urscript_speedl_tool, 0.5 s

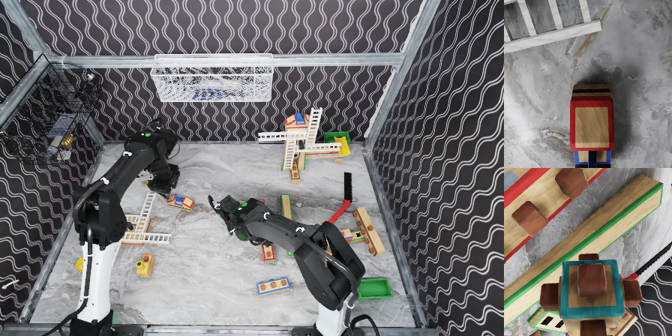R 68 808 411, 51 73 46, 23 -63 74, 13. L -297 825 548, 1 100 0, 27 0 96, 45. Camera 914, -1 79 62, 100 1 0

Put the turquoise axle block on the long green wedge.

speedl(in_tool([-0.093, 0.007, 0.037, 0.29, -0.15, -0.61]), a=5) # right
rq_move(255) # right
speedl(in_tool([0.000, 0.000, 0.000, 0.00, 0.00, 0.00]), a=5) # left
rq_move(132) # left
